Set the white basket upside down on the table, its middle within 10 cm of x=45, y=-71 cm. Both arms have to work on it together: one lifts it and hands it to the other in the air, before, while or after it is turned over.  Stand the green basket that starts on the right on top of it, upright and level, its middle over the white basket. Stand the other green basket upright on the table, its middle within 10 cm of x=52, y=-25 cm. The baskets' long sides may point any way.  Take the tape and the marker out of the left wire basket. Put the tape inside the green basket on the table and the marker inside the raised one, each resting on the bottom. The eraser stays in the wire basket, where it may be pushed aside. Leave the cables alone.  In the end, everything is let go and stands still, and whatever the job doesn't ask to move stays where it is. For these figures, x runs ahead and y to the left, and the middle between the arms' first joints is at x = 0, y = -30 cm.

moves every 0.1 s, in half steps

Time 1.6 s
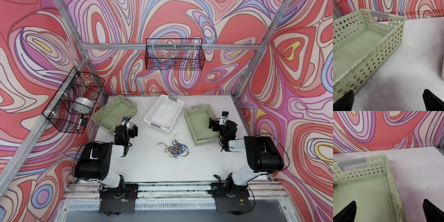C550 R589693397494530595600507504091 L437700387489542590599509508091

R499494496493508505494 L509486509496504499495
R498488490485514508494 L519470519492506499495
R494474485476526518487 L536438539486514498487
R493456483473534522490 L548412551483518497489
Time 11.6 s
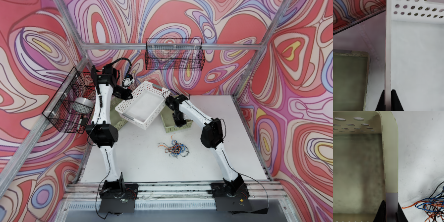C550 R526700384511599502528499404012 L449654409536584541587486452006

R486526502499502506490 L496498503
R484524502499502506490
R486524502499502506490
R486524502499502506539
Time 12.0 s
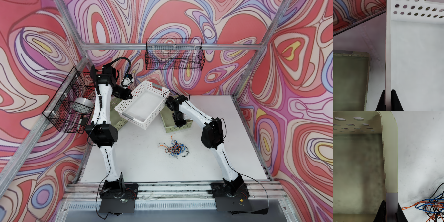C550 R526701383511599501528498404017 L448653409536584542587487452006

R486522502499502506539
R480514513503502508528
R469498535514502514500 L500504500
R469490537518500513500 L498504500
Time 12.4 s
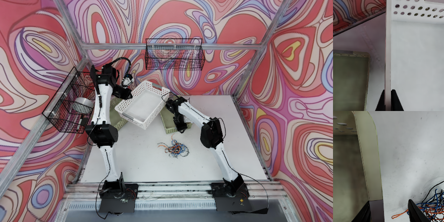C550 R527705380514599493527490404050 L448653409536583542587487452006

R471486537518500513500 L498504500
R477490532516500512500 L500504500
R482464525513500508500
R488442516509500505500 L500504500
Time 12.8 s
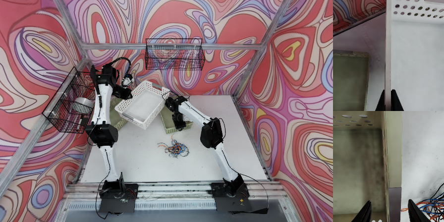C550 R524701384508600501527498404050 L448653409536583542587487452006

R495420507515494508500
R506420489515488508500
R509432478524478512509
R498420490540472522509
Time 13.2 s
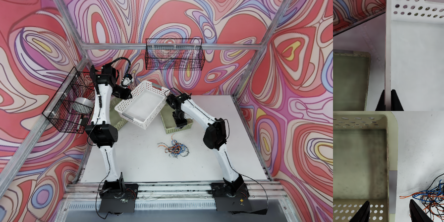C550 R525693382504600506530504405056 L448653409536583542587487453006

R488412500558464534512
R476408518571460540508
R471410525578456545512
R464404532584454548509
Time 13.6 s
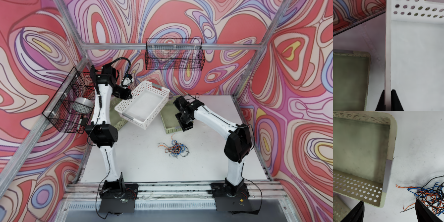C550 R527684377485595529543532416071 L448653409536584542587487453006

R459396533589450551513
R456386531591448555509
R446378531592448559511
R440370528593448563507
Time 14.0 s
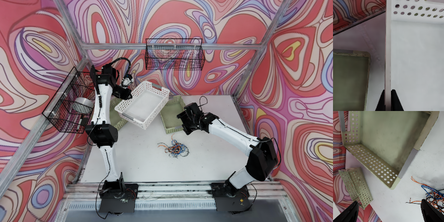C550 R523676376456574550547567443086 L448653409536584542587487453006

R421366528586450570506
R404362523578450575500
R400364518568454572500
R406372508559458568500
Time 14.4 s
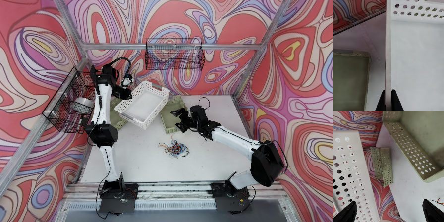C550 R512665378427542554531591471090 L448653409536584542587486453006

R426396505547466553500
R443416499537474543500
R467430497529482532500
R481442495526488522500
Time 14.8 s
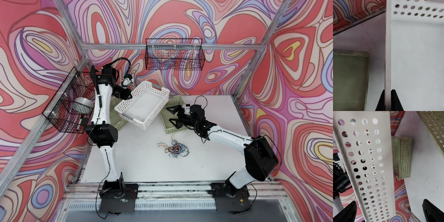C550 R504658379416524549518597483090 L448653409535584542587487453006

R491454493521492517500
R493464495518494511500
R495470495516496510500
R497472496516496510500
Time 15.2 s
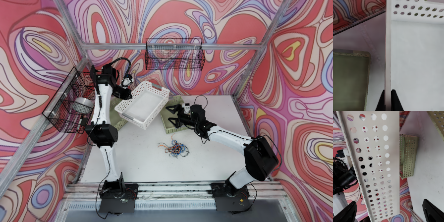C550 R504656379415520548515598486090 L448653409535584542587487453006

R497474496513498508500
R498474498513498506500
R498476500511500506500
R498482500509500503500
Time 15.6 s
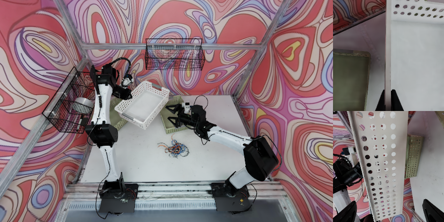C550 R503654379414516548512599490090 L448653409535584542587487453006

R500490498
R500496498
hold
hold
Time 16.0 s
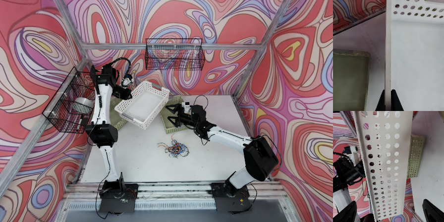C550 R503654379414515548512599492090 L448653409535584542587487453006

hold
hold
hold
hold
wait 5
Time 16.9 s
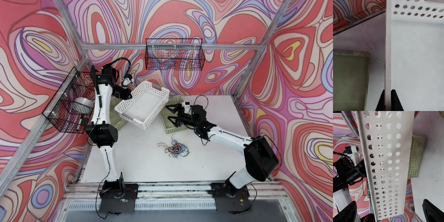C550 R503653379414514548512599492090 L448653409535584542587487453006

hold
hold
hold
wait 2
R479496507
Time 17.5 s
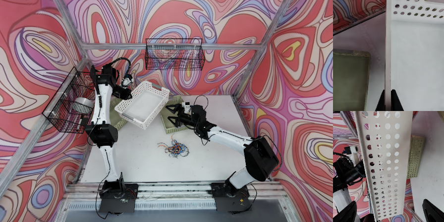C550 R503654379414515549513599492090 L448653409535584542587487453006

R456494515502500502500
R435492524
R425496536504500499500
R439502538
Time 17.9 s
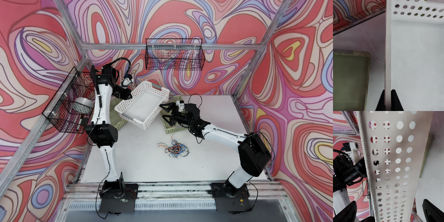C550 R494652380413514547512599494090 L448653409535584542587487453006

R453502534
R473514524
R483526519
R490540516
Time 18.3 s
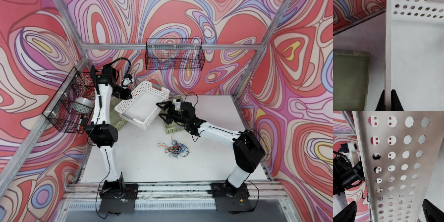C550 R490652382413514548513599494090 L448653409535584542587487453006

R492546515
R494544511
R495544509
R494536511
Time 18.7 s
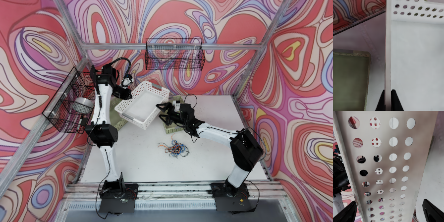C550 R490655383413514548513599494090 L448653409535584542587487453006

R492528511
R484524515
R478522518
R471520523
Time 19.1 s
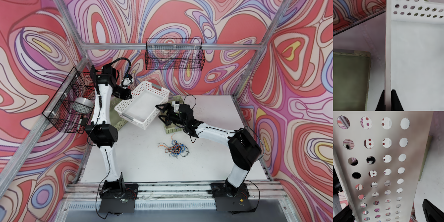C550 R488657383414515548513599494090 L447654409535584542587487453006

R467512525
R473508522503502504500
R482504517505502505500
R492500511511500517500
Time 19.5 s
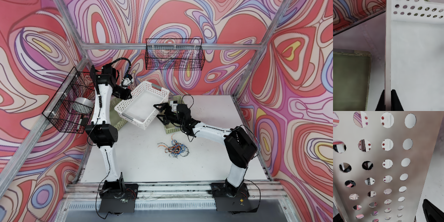C550 R486657385413513548512599495090 L447654409535584542587488453006

R498498510514500524500
R503500506517500532500
R507500503518498536500
R509492503517498534500
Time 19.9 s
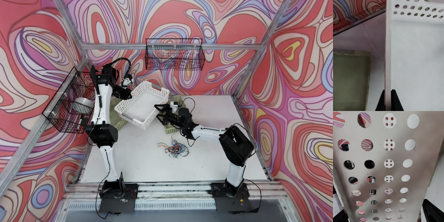C550 R486657385413499549500600503090 L447654409535584542587488453006

R508486501514498528500
R506486499509498521500
R502494502506498513500
R501500504504498510478
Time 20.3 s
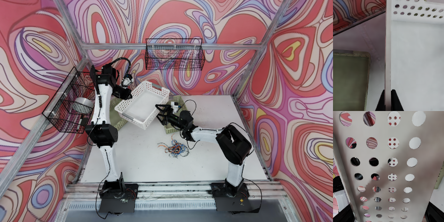C550 R486655384413490549493599507087 L448653409536584542587486452006

R501502506503498508478
R503502506503498508485
R501502506503498508485
R500500502503498506485
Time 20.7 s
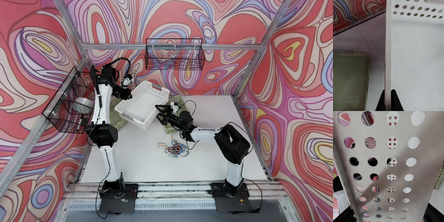C550 R486656385413489549491599507084 L448653409535584542587487453006

hold
R502494500
R502494500
R502494500
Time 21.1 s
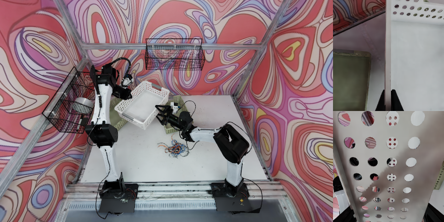C550 R486656385413488548490599507084 L448653409535584542587487453006

R502494500
R502494500
R502494500
R502494498
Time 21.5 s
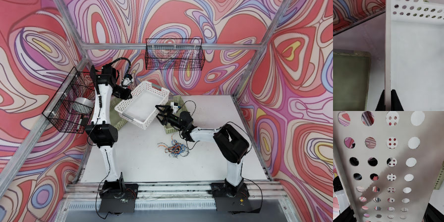C550 R486656385413488548490599507084 L448653409535584542587487453006

R500492498
R500494498
R500494498
R500494498
R500494498
R500494498 L500500500500500500535
R500494498 L500500500500500500535
R500494500 L498500500500500502524
R501496504 L494502501
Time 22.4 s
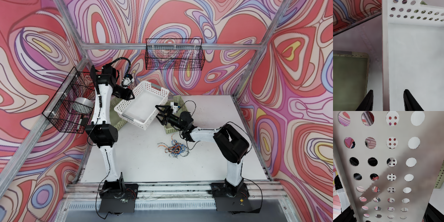C550 R486656384412487547489599508084 L449653409537583542587486452039

R501498504 L494502501
R503498506 L494502501
R503498506 L484472488508496499500
R501498504 L474440478515496494500
R501498504 L461416457521478495500
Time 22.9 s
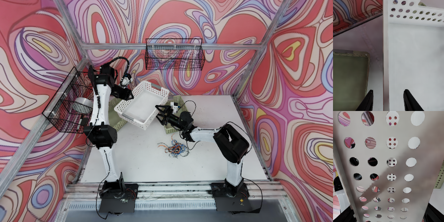C550 R486656384413487547489599508084 L447649407537582545587486453039

L451404443527462494500
L449428433522438501500
L440446442519420507500
R525490490512510484490 L430468456514406512500
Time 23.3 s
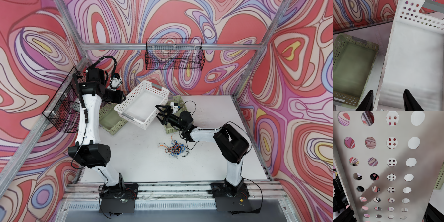C550 R486656385413487548490599508084 L440637391522577560597490478039

R550482480522520470490 L422480466510398513500
R592466464541536449490 L419486462508394513500
R621444455559546434490 L414486455508390513500
R639442458570552418490 L411482445510388515500
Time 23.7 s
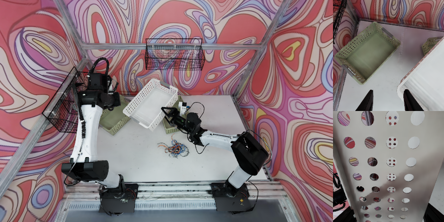C550 R500650378420496560515595526084 L432634382489576564597495523039

R646456465572556406490 L407482437508388515500
R647490479566556393490 L397492433504386516500
R646520492561554383490 L390498430502386514500
R647540506554550376490 L376500434502386516507
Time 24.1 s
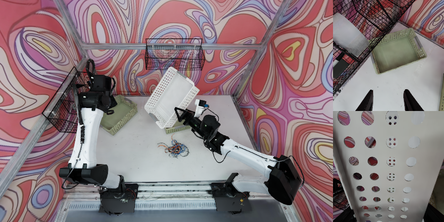C550 R522640373438500579561563548084 L420631372456573553574497567041

R648546514549548371490 L369506441498388516507
R648546516547544369490 L373516451496396515507
R646542514544540368490 L382518454494406513500
R644550518540532366490 L409514459496428513500
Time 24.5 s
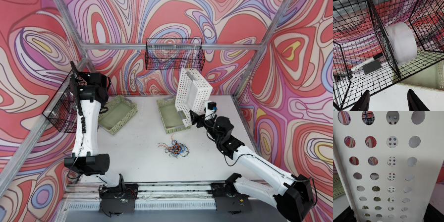C550 R547643376463508592593503537084 L403632366435571527535497594049

R643556522534528365490 L430508464496444513500
R642572529523520363490 L456506474494464513500
R634582532515512362490 L469506485492476511500
R627590537505506364490 L478508491490486512500
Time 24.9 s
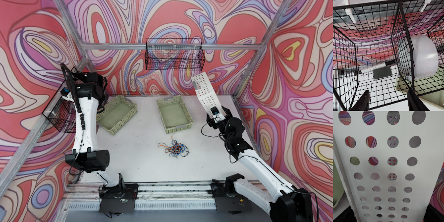C550 R575653381488515598578440519084 L398632362431570518520494598049

R620592540501500364490 L479508495490490512500
R610596544499496373490 L481508495488492512500
R604594547501494378490 L481508497487492510500
R584602544501490403490 L483510497487492508500
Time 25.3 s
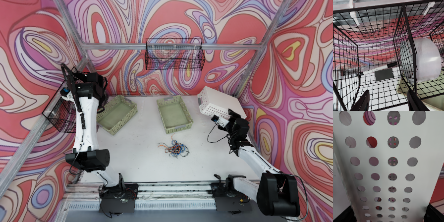C550 R598672388505527596530408524084 L397632362429569515517497598049

R568606544503486425490 L488508498491496505500
R542594536505484451490 L493500497497498505500
R527576530507484469490 L497494494
R507544521513486482490 L501496494
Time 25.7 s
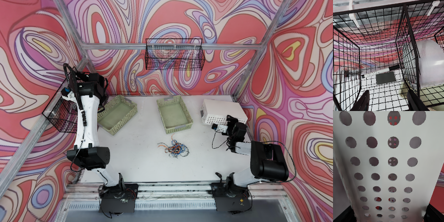C550 R607694392509534594505406533084 L395633362427567511516500599049

R497524517517488491490 L501498496
R491514509516490496490 L501498496
R493516505512492500490 L502496498
R492510501508494501490 L502496498
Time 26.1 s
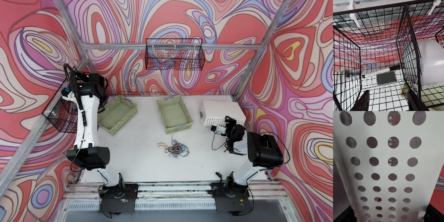C550 R608698394508530595500405530084 L395633362427567511516501599049

R494506499507496503490 L502496498
R493502497505496503514
R494506499505496503507
R493522495501496504505
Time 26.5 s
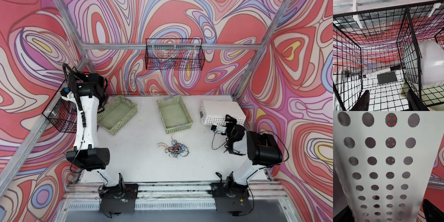C550 R608695395508524597499403524090 L395632361427567512516500599049

R493544491495496507500 L503502504
R492560485491496507500 L503502504
R491566483491496507500
R491554483491496507500
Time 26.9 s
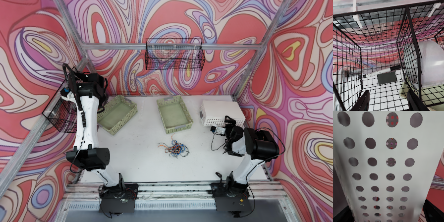C550 R608700395508524597499403524090 L395632361427567512516500599049

R492540485491496507500
R492526487493496507500
R492528487491496507500
R492530487491496507500
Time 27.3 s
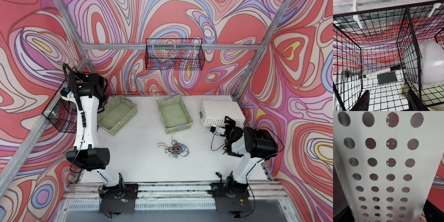C550 R608700395508523597498403523090 L395632361427567512516500599049

R492532485489496508500
R492530487491496507500
R495526491491498507500
R497520494493500505500
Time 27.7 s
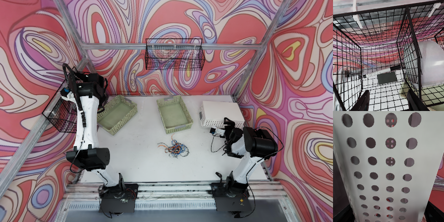C550 R607703394506526597500403526090 L395632361427567512516500599049

R500510498
R500508498
R500508498
R500506498
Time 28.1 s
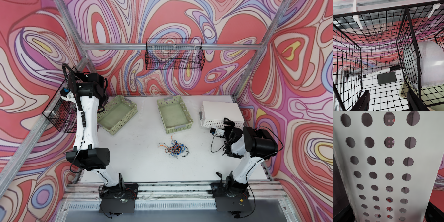C550 R607703393506527596501404527090 L395632361427567512516499599049

R500504500
hold
hold
hold
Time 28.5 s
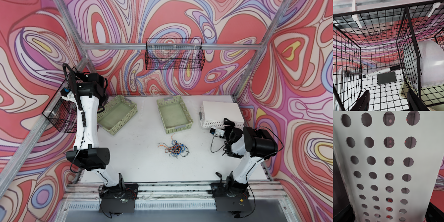C550 R607704393506528596501404528090 L396632362427567512516500599049

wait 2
R500488458498500498500 L498500502492518499500
R497478413494500499500 L499500506484536498500
R497452403481502505500 L500500510475560498493
R497428428473502510500 L500492510473576496493
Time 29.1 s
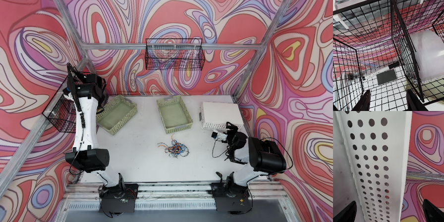C550 R607696382507529596503404528090 L395635362431571516532510594045

R494450460467504519500 L502486514471588496490
R492504473456506527500 L505484521469596497494
R490534477444514543500 L509490529467602497491
R488518478445520553500 L511492531467606495494
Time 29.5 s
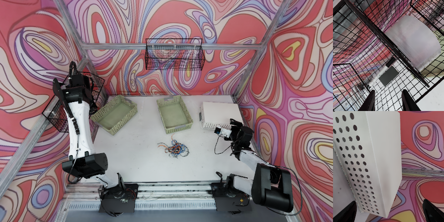C550 R607688380507541591515410540090 L395634363445579528568522570033

R487472484453532562500 L503496532473600498495
R481452485454538568500 L494510529474592500500
R462466478448550581486 L488528524478578501500
R447482470441562592486 L482530525484568502500
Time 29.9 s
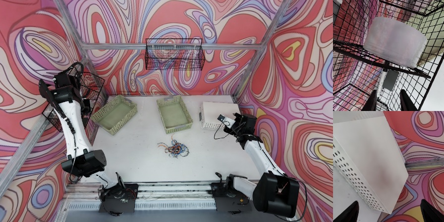C550 R603675382505556583550427547080 L392637365461585535590527536030

R432504464438570599477 L477526524490558504500
R429514462439578601484 L474524526494554503500
R437518459443578592481 L470524529497548505500
R441510461448574583488 L470522529499544504500
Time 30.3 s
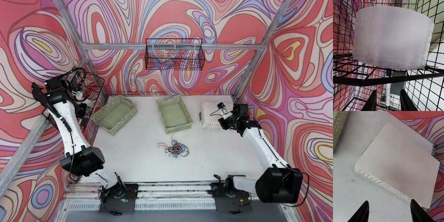C550 R591674381498575566588471537053 L388642365469588535595528513030

R456506466459560565489 L482512527503534504500
R465502471467548550495 L490502524507524505500
R476504473477530532500 L497496523509514505500
R482502478485516521500 L497492519509508503500
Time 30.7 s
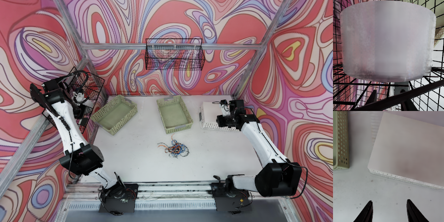C550 R586674378494582556599496516046 L387644366473589536596528502030

R487500484492506511500 L497490517510506502500
R488496488493502507500 L497490517510504502500
R491494491495498505500 L496490515509504503500
R491494491 L497492509507502503500
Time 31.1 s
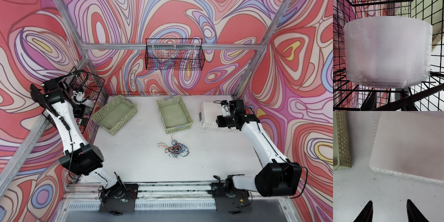C550 R586674377493584554599499513046 L386643368473588540596529501030

R491494495 L498496502
R493498497
R495500497 L499494496
L501490496
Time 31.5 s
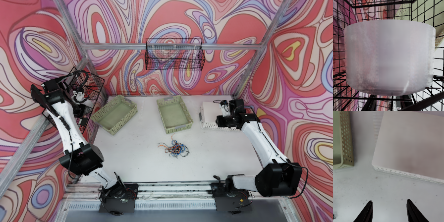C550 R585674376492584553599501515046 L386644368473588540596529501030

L501492496
L503492495
L502492498
L502496498
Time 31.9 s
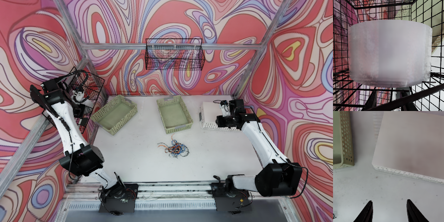C550 R585674376492584553599501515046 L386643368473587541596530501030

hold
hold
L499506504501506504500
L497512507501514508500
L496518511504522510500
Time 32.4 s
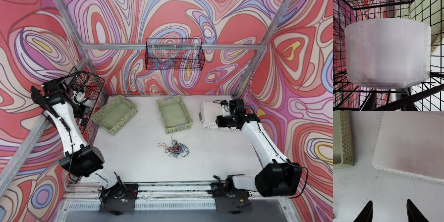C550 R585674376492584553599501515046 L386644368473587542595531498030

L494518513504526512500
L491518518506528513500
L491518522508528515500
L491520522508520511500
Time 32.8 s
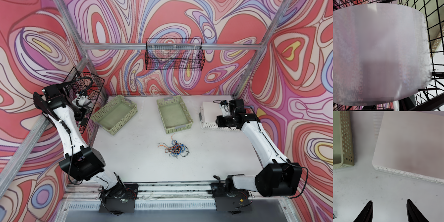C550 R585674376492584553599501515046 L386648369474585546593536487030

L489520522507514509500
L489514518505508505493
L490512514505506503493
L491510509504504501491
